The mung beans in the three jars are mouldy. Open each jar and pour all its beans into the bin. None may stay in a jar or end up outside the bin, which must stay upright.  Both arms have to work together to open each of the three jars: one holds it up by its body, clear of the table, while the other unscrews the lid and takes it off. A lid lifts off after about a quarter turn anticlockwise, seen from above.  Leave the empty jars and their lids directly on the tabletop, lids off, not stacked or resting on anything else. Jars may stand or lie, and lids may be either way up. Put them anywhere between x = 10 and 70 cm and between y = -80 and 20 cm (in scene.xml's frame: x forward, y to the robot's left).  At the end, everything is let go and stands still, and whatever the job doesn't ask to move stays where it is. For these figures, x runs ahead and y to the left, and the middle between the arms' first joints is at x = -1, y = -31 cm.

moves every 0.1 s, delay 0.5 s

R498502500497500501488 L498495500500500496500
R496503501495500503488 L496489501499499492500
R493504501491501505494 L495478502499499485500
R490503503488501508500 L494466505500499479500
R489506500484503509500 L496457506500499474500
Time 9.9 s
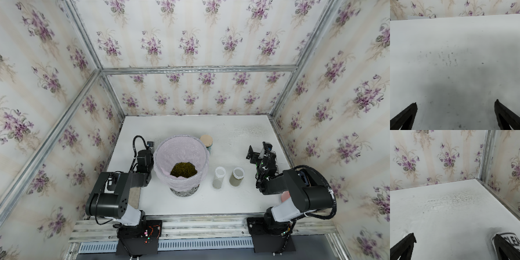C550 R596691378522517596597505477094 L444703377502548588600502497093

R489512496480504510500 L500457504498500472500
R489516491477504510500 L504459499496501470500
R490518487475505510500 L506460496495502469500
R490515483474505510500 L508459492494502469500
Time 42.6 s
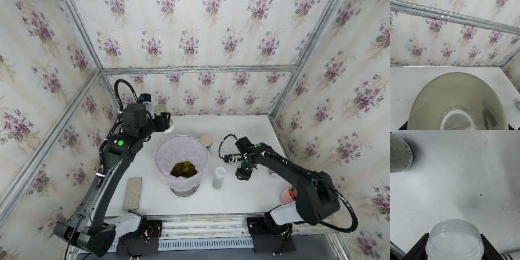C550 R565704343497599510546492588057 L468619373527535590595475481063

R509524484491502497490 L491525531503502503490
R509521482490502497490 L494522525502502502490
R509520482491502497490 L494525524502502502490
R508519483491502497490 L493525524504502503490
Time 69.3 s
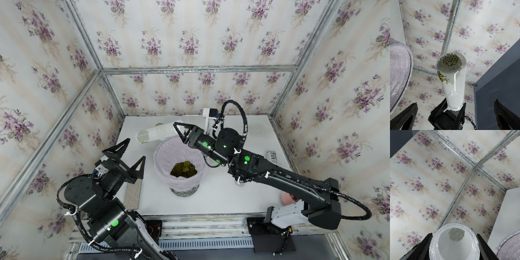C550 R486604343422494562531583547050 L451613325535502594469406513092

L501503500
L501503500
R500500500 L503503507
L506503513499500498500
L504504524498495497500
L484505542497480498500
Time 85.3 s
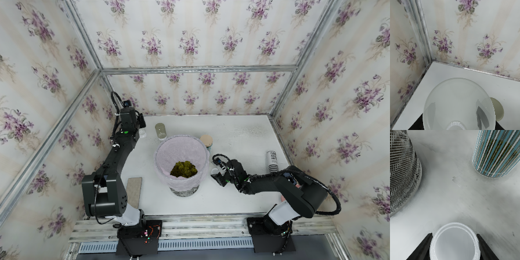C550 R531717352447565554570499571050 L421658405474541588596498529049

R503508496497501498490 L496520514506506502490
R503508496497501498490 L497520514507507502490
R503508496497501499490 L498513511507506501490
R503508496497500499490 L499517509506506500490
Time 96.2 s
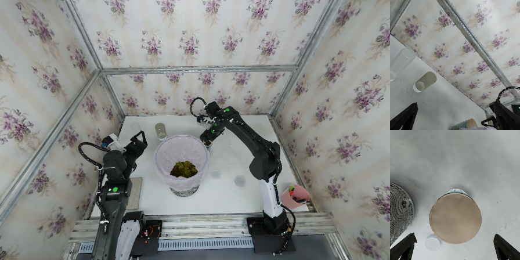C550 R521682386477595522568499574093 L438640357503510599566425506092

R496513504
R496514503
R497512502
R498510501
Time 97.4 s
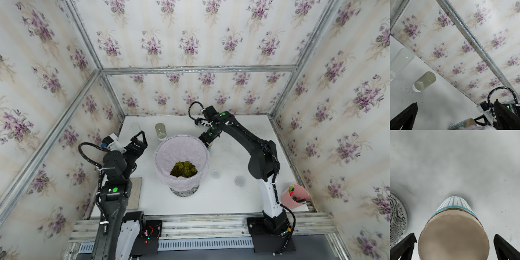C550 R519689389476594524567498574093 L438639357503510599566425506092

R500506499
R500505499
R500503500
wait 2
R499501500500500500466
R499501500500500500466
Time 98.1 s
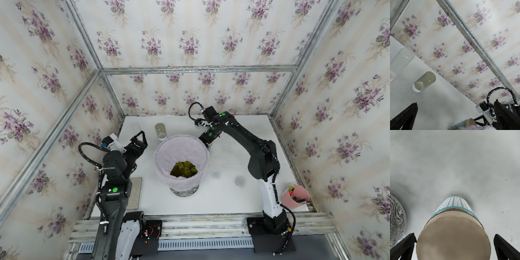C550 R519691388477594523567498574093 L438639357503510599566425506092

R499501500500500500482
R500501500500501500485
R500501500500500500485
R500501500500500500485
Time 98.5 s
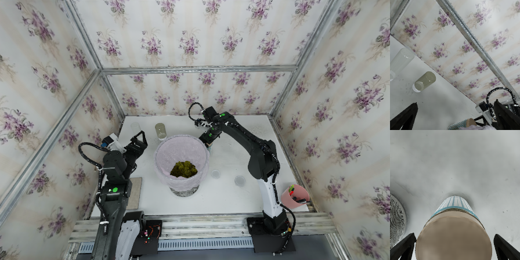C550 R519691388477594523567498574078 L438639357503510599566425506092

R501486499501501502490
R502471498503501504490
R503457495504503508490
R504443493505505511490
R503429490506507515490
R501429492507506515490
R501422494509507518490
R501420496510508520490
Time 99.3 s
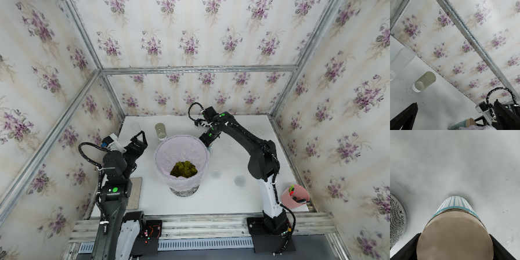C550 R519691388477595523567498574075 L438639357503510599566425506092

R501416495510509522490
R500426497509507519490
R498436497509505516490
R497434497509505517490
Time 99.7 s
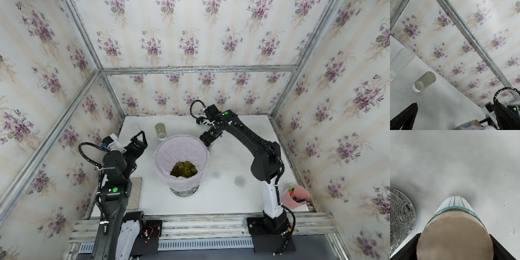C550 R520682385473593524571503570075 L438639357503510599566425506092

R497427496509507520490
R498429497510506519490
R498419497512507521490
R498428497512505518490
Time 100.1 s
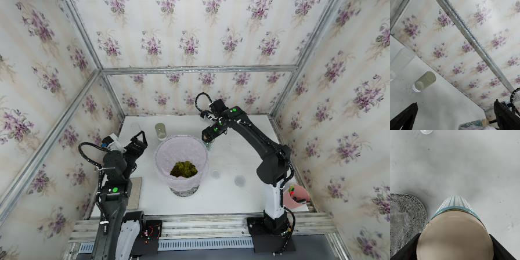C550 R521671384466590528576509565075 L438639357503510599566425506092

R496423497513506521490
R496418496513507523490
R496424497512505521490
R495420499514505522490
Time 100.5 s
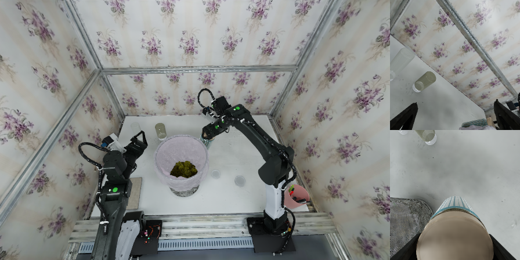C550 R521664383460587531579515559075 L438639357503510599566425506092

R495415498514507525490
R496424497513505522490
R494415497515506524490
R495422499516504521490
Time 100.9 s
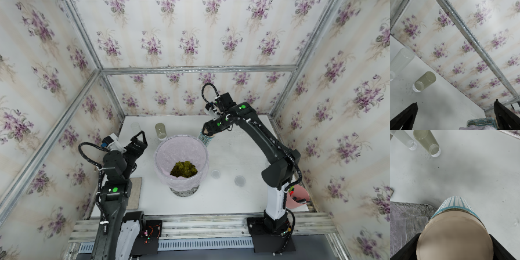C550 R520657382456583534581521554075 L438639357503510599566425506092

R494420499516504522490
R495428497516502519490
R493418497516504523490
R494422496516503521490
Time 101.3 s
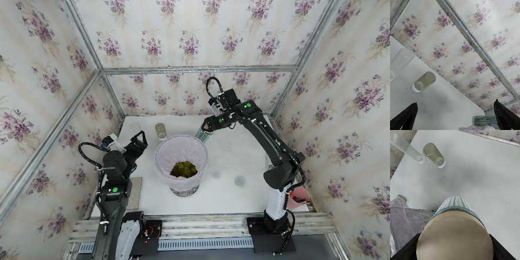C550 R519649382451579538583528549075 L438639357503510599566425506092

R495426496516501519490
R494417495518503522490
R495423494517502521490
R496426495517501519490
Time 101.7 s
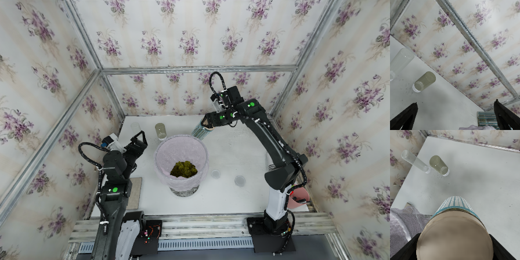C550 R519644382448575541583534544075 L438639357503510599566425506092

R495421494518501520490
R496426494517500518490
R492415492518502523490
R492420492517501521490
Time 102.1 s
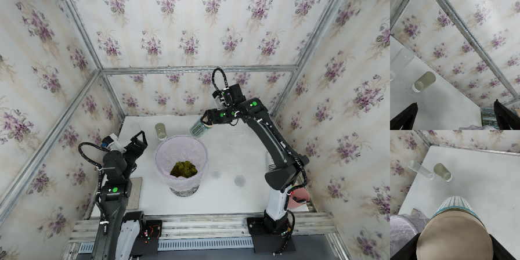C550 R518639383445571545583539540075 L438639357503510599566425506092

R493425492517500520490
R492415491518502523490
R494421491517501521490
R496423491518500519490
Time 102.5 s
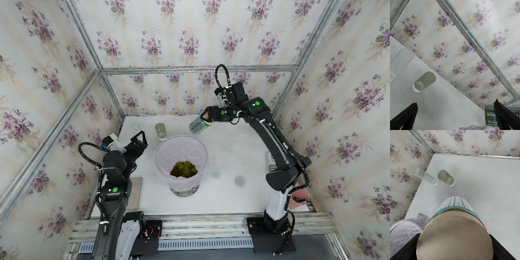C550 R517634383443566548582544537075 L438639357503510599566425506092

R498428492518499517490
R498427492518500518490
R498428491518500517490
R498428491518500517490
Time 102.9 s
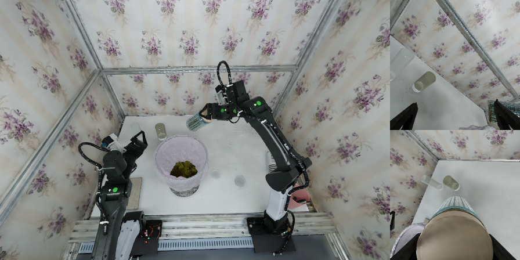C550 R515629383440562550580549535075 L438639357503510599566425506092

R494416486518501522490
R495416487519501521490
R497419488519501520490
R501424490519500517490
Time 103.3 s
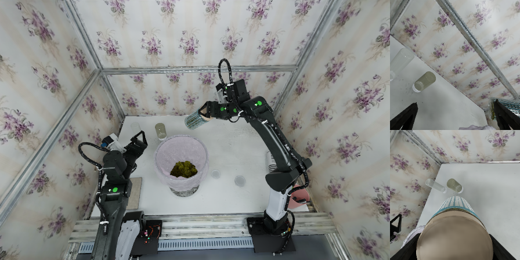C550 R514628383439560551579552533075 L438639357503510599566425506092

R498416487518502522490
R499417487518502521490
R499422488518501520490
R502427489518501517490
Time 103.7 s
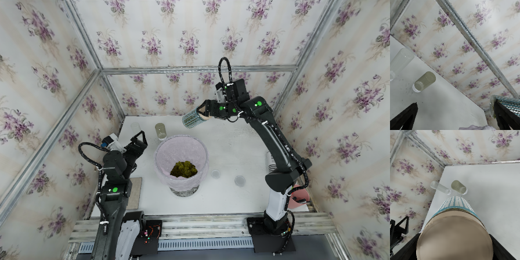C550 R511624382436557552576556532075 L438639357503510599566425506092

R502423488518502519490
R503424488519501518490
R503424488519500518490
R505425489520500517490
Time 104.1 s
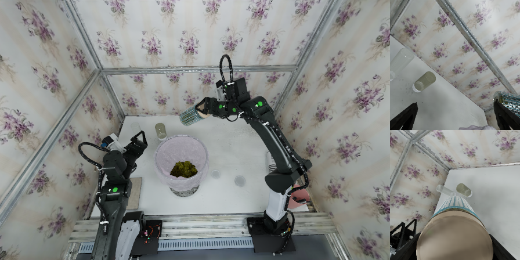C550 R510621381434554553574560531075 L438639357503510599566425506092

R506426489519500516490
R506427488519500515490
R506428488519500515490
R498423478516500519490
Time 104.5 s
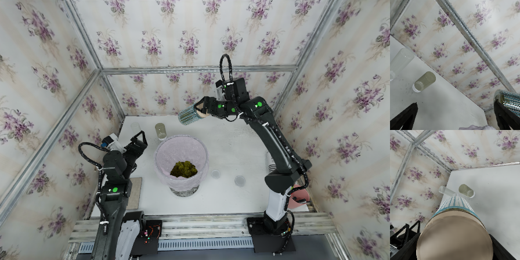C550 R509620381434553554573562529075 L438639357503510599566425506092

R498427478516500519490
R499427479516500518490
R505428484517500517490
R500422479516501521490
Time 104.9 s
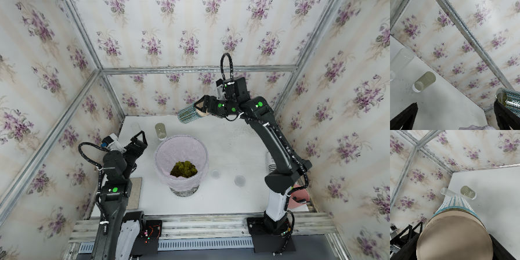C550 R509618381433551555572563530075 L438639357503510599566425506092

R501423480516501520490
R503423481517501520490
R506425484518500518490
R510426487518501517490
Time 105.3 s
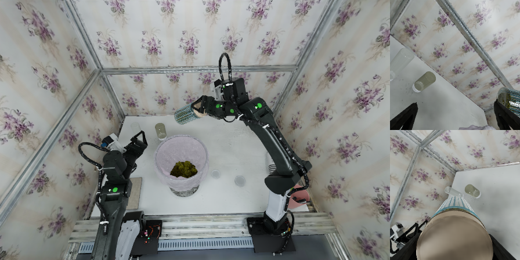C550 R505617378432550553570565529075 L438639357503510599566425506092

R510428489518501517490
R509429489518500516490
R509429489518500516490
R509429489518500516490
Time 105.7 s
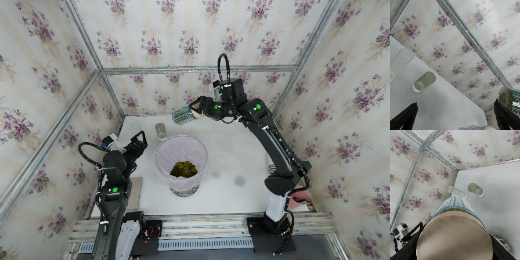C550 R504616376431549553569568527075 L438639357503510599566425506092

R501423479516501521490
R501425479516501520490
R502425480516500520490
R507427484517500519490
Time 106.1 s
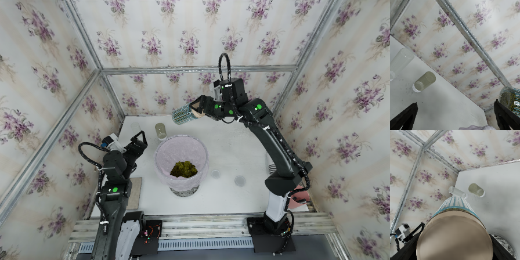C550 R504615376431548554568568527075 L438639357503510599566425506092

R510429488517501518490
R511430489517501517490
R510431489517500516490
R502428477515500520490
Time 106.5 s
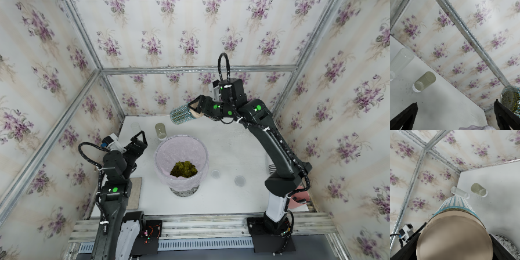C550 R501614373430547553566570526075 L438639357503510599566425506092

R502428477515500520490
R504429479515500519490
R508429484516500518490
R503427476513500521490
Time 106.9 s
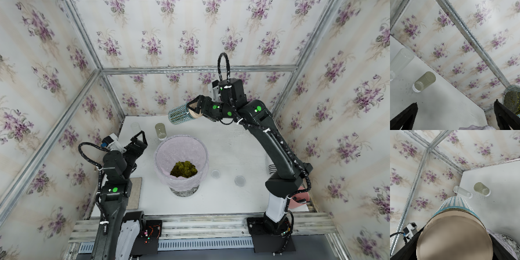C550 R501613373429546553566571526075 L438639357503510599566425506092

R503427477514500521490
R505428479514500520490
R509428483516500519490
R512430488516500518490
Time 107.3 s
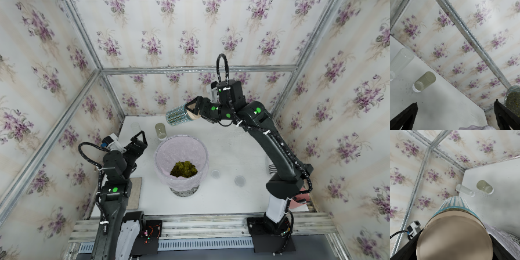C550 R499612370428545552564573525075 L438639357503510599566425506092

R503427476513500521490
R504427477513500521490
R505427479514500521490
R510427484515500520490
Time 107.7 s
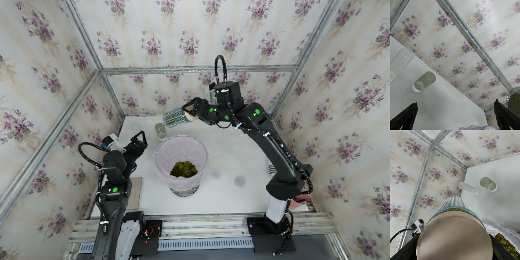C550 R496611367427545551562575523075 L438639357503510599566425506092

R513427487516500520490
R513428488516500519490
R513428488516500519490
R513429489516501519490
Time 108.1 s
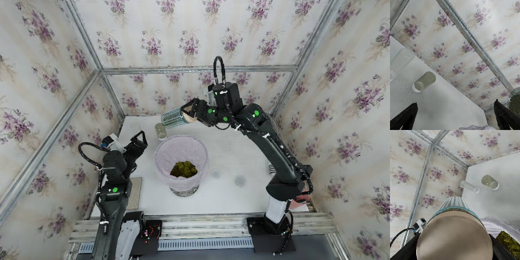C550 R494611364426545550561576522075 L438639357503510599566425506092

R513430489516501519490
R513430489516501519490
R513430489516500519490
R511430487515500519490
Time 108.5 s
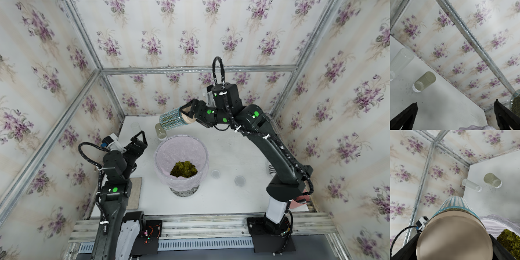C550 R494611363426544550561576522075 L438639357503510599566425506092

R503429475512499522490
R503429475512499521490
R505430478513500521490
R510430484514500520490
R513430489514501520490
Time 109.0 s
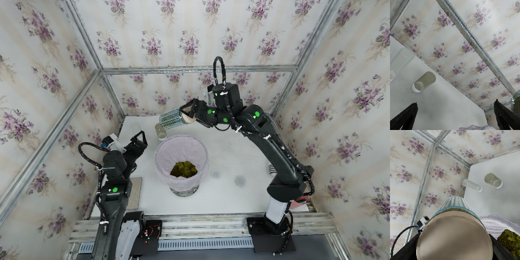C550 R494610363426544550560577522075 L438639357503510599566425506092

R514430490515501519490
R506429477512500522490
R506429478512500522490
R508429480513500522490
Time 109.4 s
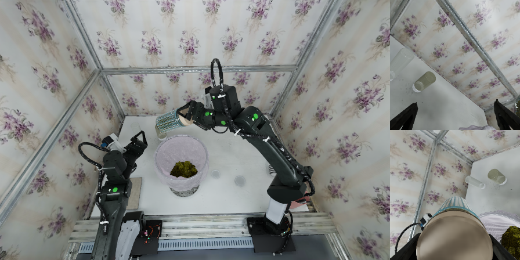C550 R491610359424544548558578521075 L438639357503510599566425506092

R511429485513500521490
R505429477511500523490
R505429478511500523490
R507429480512500522490
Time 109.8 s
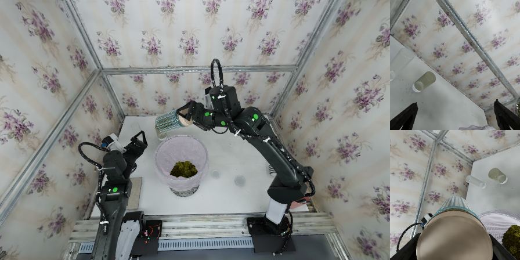C550 R490610358424543549558579519075 L438639357503510599566425506092

R511430486512500521490
R507429477510500524490 L504496494501500496500
R507429478510500523490 L504496494501500496500
R509429481511500523490 L503497495501500497500
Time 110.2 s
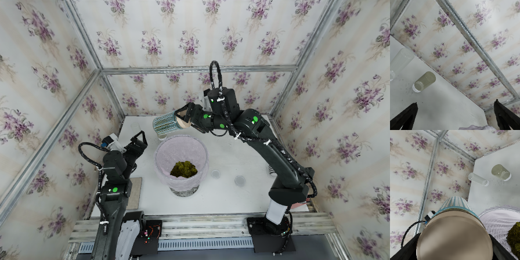C550 R488609354423543548556581518075 L438639357503510599566425506092

R512429486512500522490 L500499497
R515429490512500522490
R515429491512500521490
R515429491513500521490
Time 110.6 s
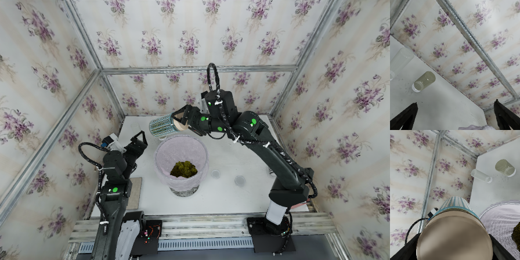C550 R486609351422542547555582517075 L439639357505510599564424505092

R515429491513501521490
R515430491513501521490
R515430491513500521490
R516430491513501521490
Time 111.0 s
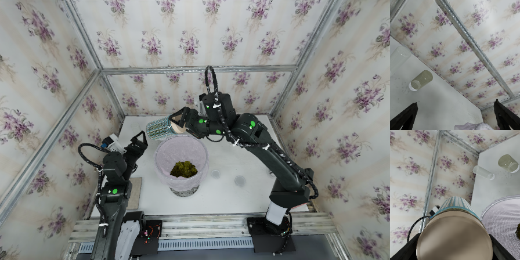C550 R485609349421542545554583517075 L439638356505509599564423504092

R516430491513500521490
R515430491513500521490
R515430491513500521490
R500500500500500500490
hold
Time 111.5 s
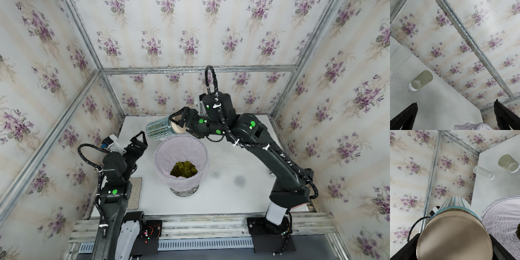C550 R485608349421542545554583517075 L439638356504509600563423504092

R500497500
R501484501503500505490
R502467500507500510490
R503457500509500513490
R502454500510500514490
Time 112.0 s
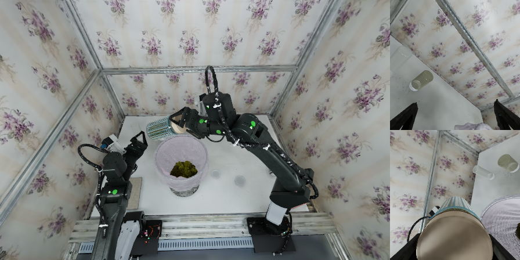C550 R485614349424549543559580513075 L439638356504509600563423504092

R502454500510500515490
R501451501509500514490
R499447502509500514490
R499440502510500514490
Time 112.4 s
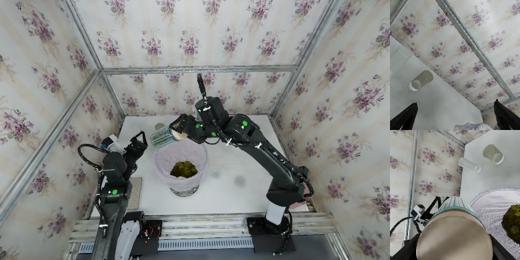C550 R485620349427555541563577510075 L439638356504509600563423504092

R500439500509500514490
R508438496509500515490 L503496495501501496500
R514439492509500515490 L507492490503501492500
R522437486509501517490 L510487485504502488500
R524427484511501522490 L511486482504503486500
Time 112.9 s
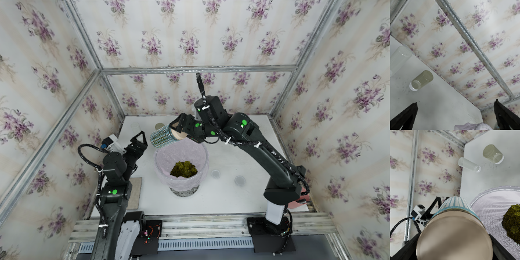C550 R484617350427554542563577510075 L439638356504509600563423504092

R520429487511500522490 L505493489502501489500
R523420485513500525490 L505493489502501488500
R519428486512500523490 L503497494500500492500
R521427485513500525490 L505493488502501488500
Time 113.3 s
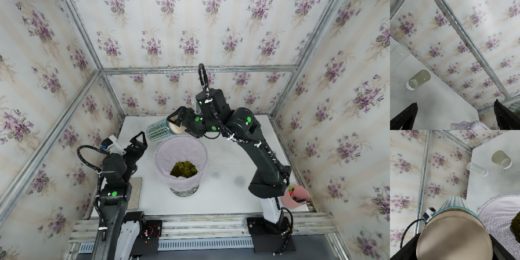C550 R484610350425550543560579512075 L441635353507505600559419500092

R521428484511500525490 L506489483503502485500
R516440488509500521490 L505490485503502488500
R512448491508500518490 L501495492501501492500
R512451492509500517490 L499501499499499496500
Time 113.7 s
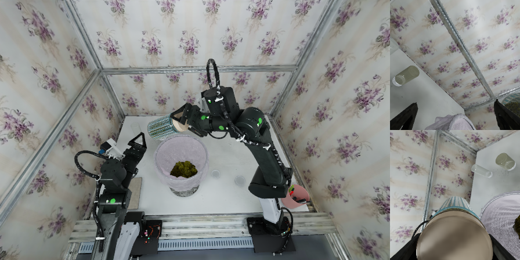C550 R489599346420540546551584516075 L444632348509500600549413496092

R511451492509500516490 L499502501
R512450492510500517490
R512450492510500517490 L498501501
R513447491510500517490 L498501501
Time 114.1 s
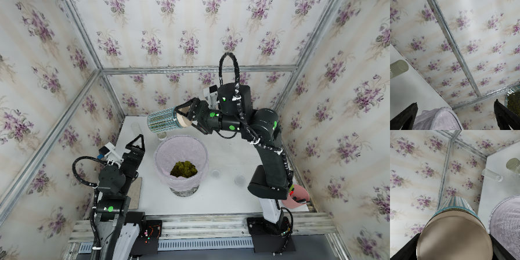C550 R491595345419535547547587517075 L445629344512495599540409491092

R513448491510500517490
R513448492510500517490
R514446492510500518490
R513446491510500518490
